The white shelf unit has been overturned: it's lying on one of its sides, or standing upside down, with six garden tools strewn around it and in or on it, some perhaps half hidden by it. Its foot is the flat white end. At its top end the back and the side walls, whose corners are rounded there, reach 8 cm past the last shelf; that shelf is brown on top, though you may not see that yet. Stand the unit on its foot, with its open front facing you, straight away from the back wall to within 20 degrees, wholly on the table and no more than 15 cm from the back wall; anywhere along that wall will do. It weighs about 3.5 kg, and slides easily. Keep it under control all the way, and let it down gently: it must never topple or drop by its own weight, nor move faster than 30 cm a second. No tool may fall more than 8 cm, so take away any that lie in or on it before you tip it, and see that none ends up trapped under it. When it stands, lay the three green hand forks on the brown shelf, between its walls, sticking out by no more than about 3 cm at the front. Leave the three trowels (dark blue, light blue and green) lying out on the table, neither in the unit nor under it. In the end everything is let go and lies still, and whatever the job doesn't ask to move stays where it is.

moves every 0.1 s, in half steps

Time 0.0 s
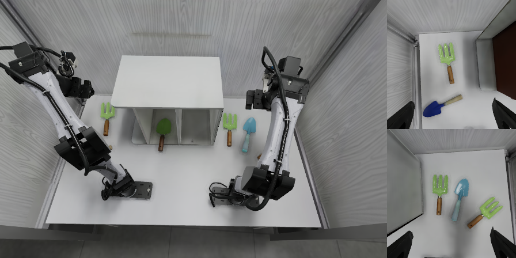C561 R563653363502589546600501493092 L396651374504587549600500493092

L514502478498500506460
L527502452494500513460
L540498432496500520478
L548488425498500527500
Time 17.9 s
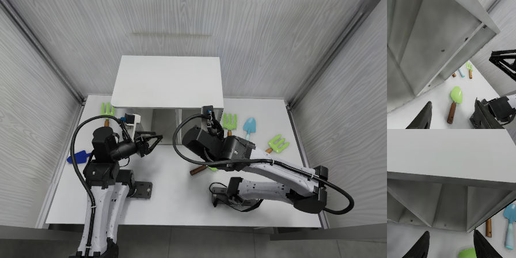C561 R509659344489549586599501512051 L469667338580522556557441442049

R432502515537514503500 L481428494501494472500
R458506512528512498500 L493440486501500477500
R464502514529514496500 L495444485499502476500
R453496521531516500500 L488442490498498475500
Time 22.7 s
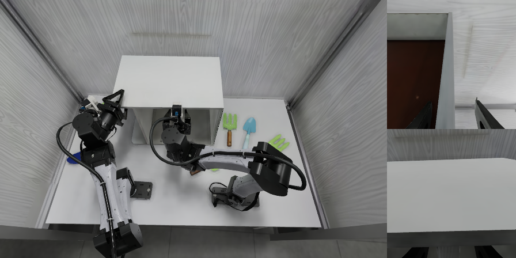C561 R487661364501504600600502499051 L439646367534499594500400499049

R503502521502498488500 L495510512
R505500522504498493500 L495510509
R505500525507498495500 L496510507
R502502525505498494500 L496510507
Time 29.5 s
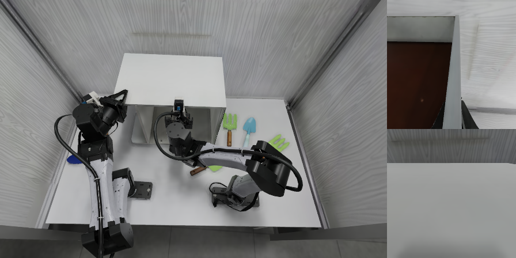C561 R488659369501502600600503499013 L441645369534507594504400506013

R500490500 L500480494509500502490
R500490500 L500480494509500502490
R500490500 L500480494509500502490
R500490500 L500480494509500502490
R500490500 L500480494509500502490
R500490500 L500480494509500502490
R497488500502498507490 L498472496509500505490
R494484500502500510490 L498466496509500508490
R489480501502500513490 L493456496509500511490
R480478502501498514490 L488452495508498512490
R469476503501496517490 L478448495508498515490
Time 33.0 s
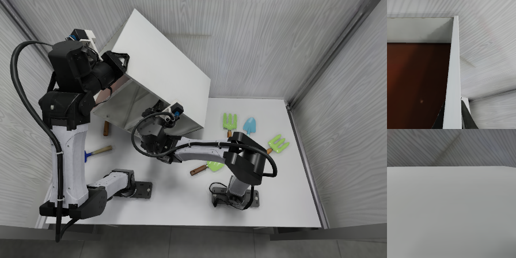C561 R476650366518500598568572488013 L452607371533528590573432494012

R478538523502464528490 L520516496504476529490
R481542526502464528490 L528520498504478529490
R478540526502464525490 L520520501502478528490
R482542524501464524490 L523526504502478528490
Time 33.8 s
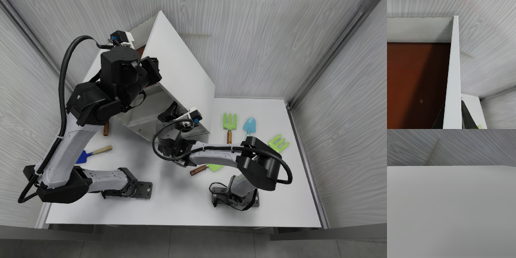C561 R488656367516500599552585492013 L473609369527530591585448493012

R486546520501468524490 L526534506502480528490
R487548518501468524490 L529540506501480530490
R489550517501468524490 L533544507501480530490
R484548515500470521490 L525540508502480528490
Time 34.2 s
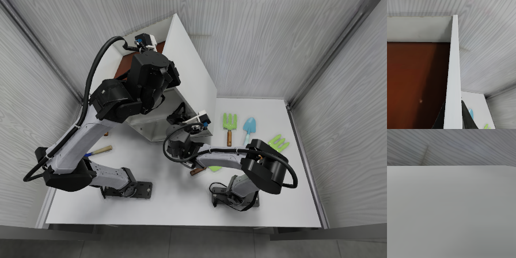C561 R494660367515499599543590494013 L485612369525532591590457491012

R486550514500470521490 L526546506502478528490
R490552512499470523490 L530550507501478530490
R485548511499470520490 L522546508502476528490
R485552511499470520490 L522550508504476527490
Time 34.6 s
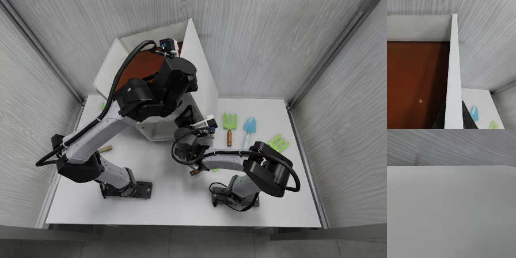C561 R500665368515500599533594495013 L496616368523534591594466489012

R488554511499470520490 L526554506505476528490
R480546512500470516490 L511546509503476524490
R481548510499470517490 L512550510505476525490
R482548509500470516490 L516552509505476525490
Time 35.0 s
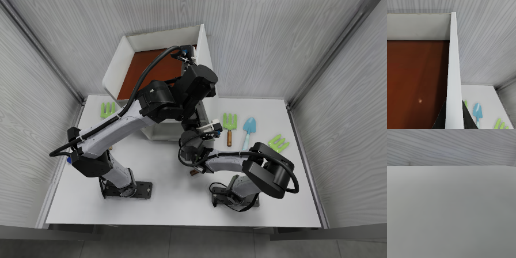C561 R505670368514499599524597497013 L506621368520536591596475488012

R485552508499470517490 L522556508506474526490
R486554507499472517490 L523558509508474528490
R484552507499472517490 L515558510508476525490
R481550507498472514490 L509556511508476525490
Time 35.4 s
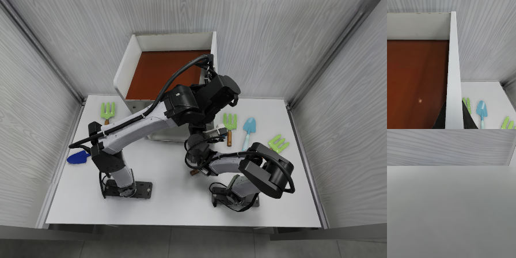C561 R510676368514500599513599499013 L517627367517537591598486488012

R476546506500472513490 L502554513507476522490
R474544506498472512490 L498550514509476521490
R468534507498472506490 L483540514507476516490
R466530506498472506490 L479536516508476515490
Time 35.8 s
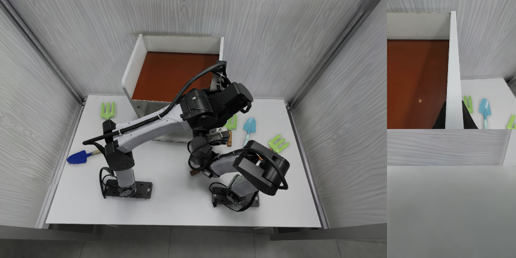C561 R513680368514500599506600499013 L523632367514538591599493488012

R466530506499472504490 L477534515510476513490
R466530506499472504490 L476536513510476513490
R465528504497472503490 L474532515508476512490
R465524504497472503490 L470530517508476512490
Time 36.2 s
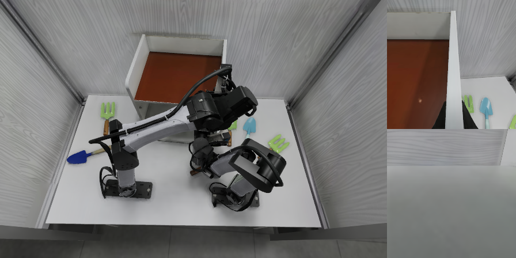C561 R514683368514500599503600500013 L526635367513538592599496488012

R465524504497472503490 L471530515508476512490
R462522504497472500490 L467528517509476511490
R462522504497472500490 L467528517509476511490
R462524504499472502490 L467528517509476511490
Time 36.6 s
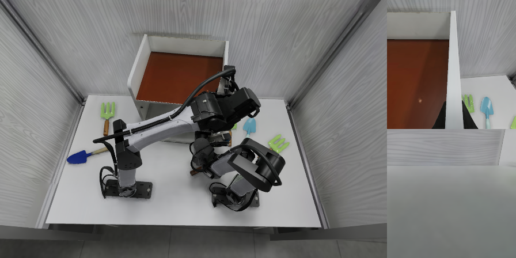C561 R515684368514500599501600500013 L527636366512538592599498488012

R462522504499472502490 L466528516509476511490
R461520503498472499490 L463524516508476509490
R459514502497472497490 L457518516509476508490
R458514503497472497490 L457518516509476508490
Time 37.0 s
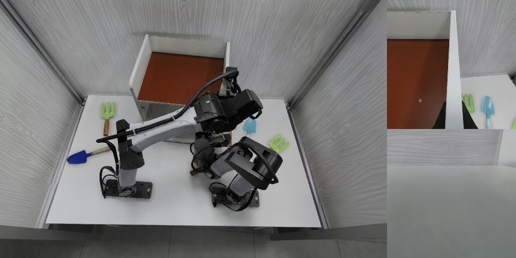C561 R516685368514500599500600500013 L529637366512539592599499488012

R458512503497472497490 L456518518509476508490
R458512503497472497490 L456516518509476508490
R459512502497472497490 L457516516509476505490
R459512502497474497490 L460514516509478505490
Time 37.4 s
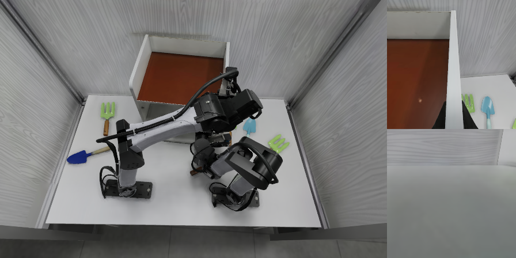C561 R515685368513500599500600500013 L528637367511539592599499488012

R461512503497474497490 L460514516509478505490
R462512502497474497490 L460514516509478505490
R463510500498476496490 L461514514509478505490
R466510500498478496490 L463514513509480505490
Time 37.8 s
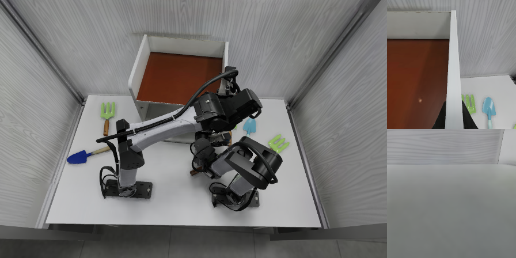C561 R514685369511500599500600500013 L528637367510538592599499490012

R470510501497482497490 L466514513509480505490
R474510499497484497490 L468514510509482505490
R477508499498486499490 L472514508507484504490
R479508497498488499490 L474514506507484504490
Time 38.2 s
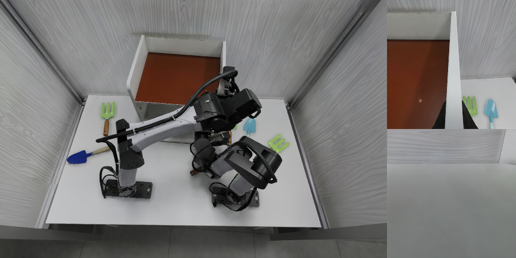C561 R513685369508499600500600501013 L526637368508537592600499492012

R481510497498490499490 L476514506507486504490
R484508497497490497490 L476514506506486505490
R487508497498492499490 L480512504505488504490
R491508498 L486512504505490504490
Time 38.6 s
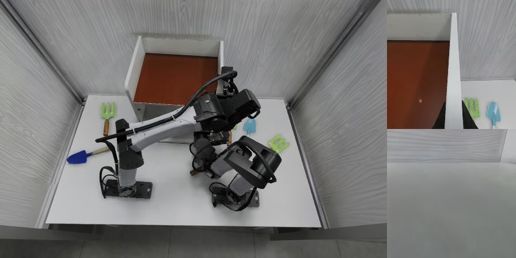C561 R512685369504499600500600501013 L525637368505536593600499495012

R494510498 L487512502505492504490
R495510496 L490514502505494504490
R497510497 L490514502503494505490
R498510496 L489514501503494505490
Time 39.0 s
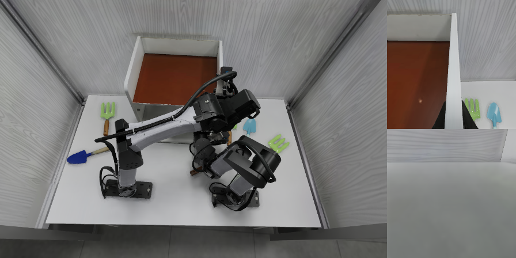C561 R511685369503499600500600501013 L524637368505536593600499495012

R498510496 L490514502502494504490
R498510496 L493514502502494504490
R501510496 L493512502502494504490
R501510496 L493512502502494504490
R501510496 L493512502502494504490
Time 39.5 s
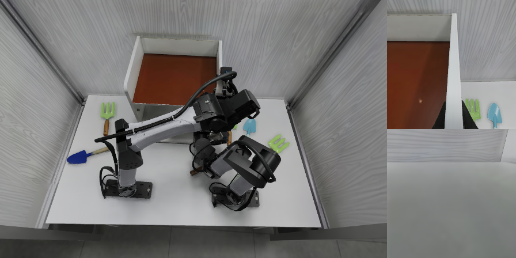C561 R511685369502499600500600501013 L524637368504535594600499496012

R501510496 L493512502502496504490
R501510496 L496512502502496504490
R501510496 L496512502502496504490
R503510497 L496512502502496504490
R503508497 L494514500502496504490
R501510496 L496514502502496504490
R501510496497502497537 L494514500502496504538
R503508497497502497537 L494514500502496504538
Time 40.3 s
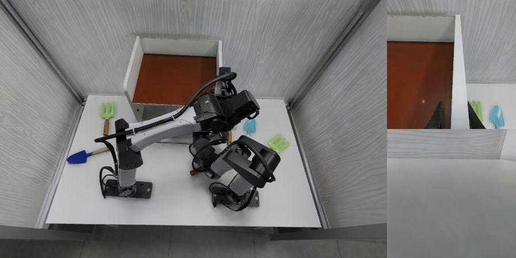C561 R509687369497502600503600498035 L522637369500533595600499500035

R508502496499506502526 L500514500499500504526
R524484499505516507500 L519516490492510506500
R528482501505518507500 L523518488489514507500
R530484502505520507500 L525516489490514505500
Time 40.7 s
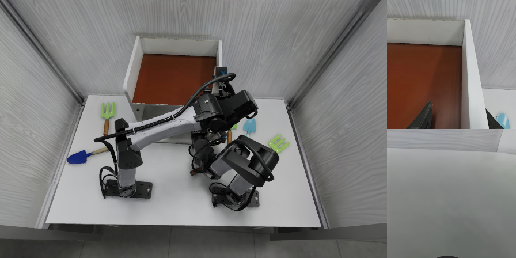C561 R507688369494503600504600497049 L520637370497531595600500504048

R528484501503518505500 L523516491492512504500
R524488502503516505500 L518514494492510504500
R517492501503512503500 L514510496496506502500
R512498502500508500500 L511506496
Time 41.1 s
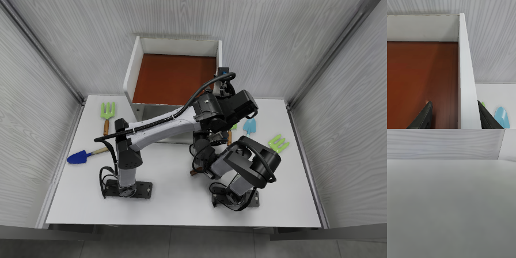C561 R510686369501501600501600499049 L521638370500534594600502500048

R504502501 L508504496
L507504498
L504504501
R496498502 L503504503
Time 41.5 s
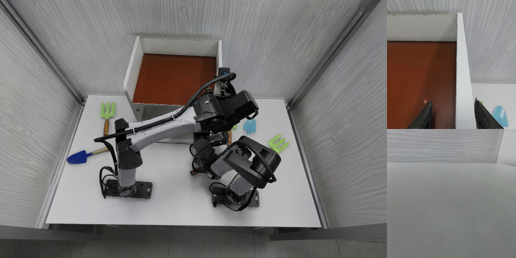C561 R511687369503501600501600499049 L522638369501534594600501499048

R496498502 L502504501
R496498502 L502504501
R496496502 L502504501
R496496502 L502504501
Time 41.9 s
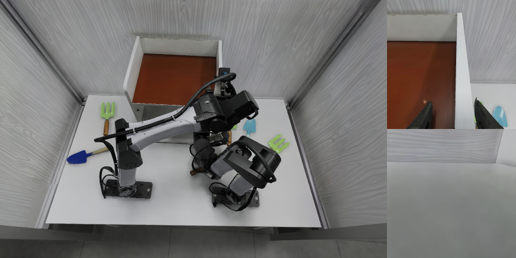C561 R511687369503502600502600498049 L522638369501534594600501499048

R496496502
R496496502
R496496502
R496496502
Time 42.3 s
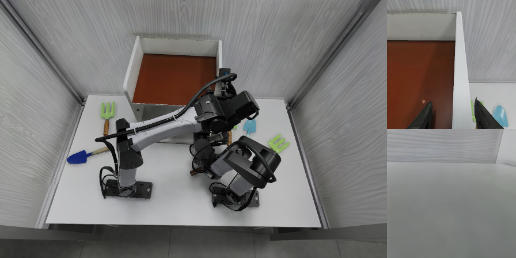C561 R511687369503501600502600499049 L522639369500534594600502499048

R497496500
hold
hold
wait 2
R490500478 L498468493508500499500
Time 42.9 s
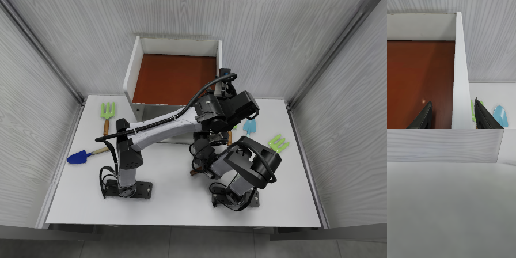C561 R510686369502501600501600499049 L522639369500534594600502499048

R481500455 L498438487516500500500
R489502457 L498434487517500499500
R505508454498510499500 L495420488520498498500
R508512447498512496500 L492412488523498501500
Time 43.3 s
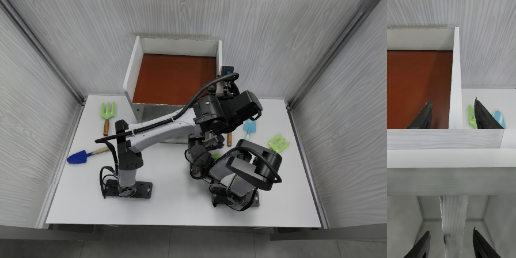C561 R503684361497500600499600500049 L523630367501526596600501499048

R505514439498512496500 L493398484526498501500
R526516441496516489500 L465410489517500501500
R544518445494518482500 L437420494510500501500
R553516453495520478500 L422428499504502498500
